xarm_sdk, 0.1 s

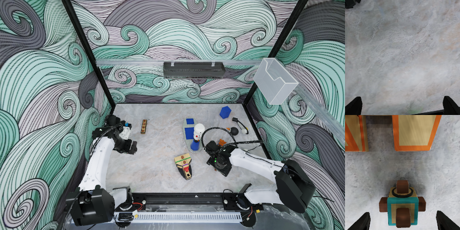R 175 -206 33, 15 -14 -98, -65 -76 1, 77. L 228 314 169, 25 -5 -97, -17 -98 0, 98. Camera -138 68 869, 66 -1 -75, 0 -100 0
right.set_servo_cartesian([174.7, -206.4, 32.8, 179.7, -11.8, -40.4])
right.set_gripper_position(664)
left.set_servo_cartesian([227.9, 313.7, 169.1, 179.7, -14.5, -9.9])
left.set_gripper_position(846)

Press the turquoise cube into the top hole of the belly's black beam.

right.set_servo_cartesian([183.2, -212.6, 23.0, 180.1, -14.8, -40.4])
right.set_gripper_position(665)
left.set_servo_cartesian([227.9, 313.6, 168.9, 179.7, -14.5, -9.9])
left.set_gripper_position(850)
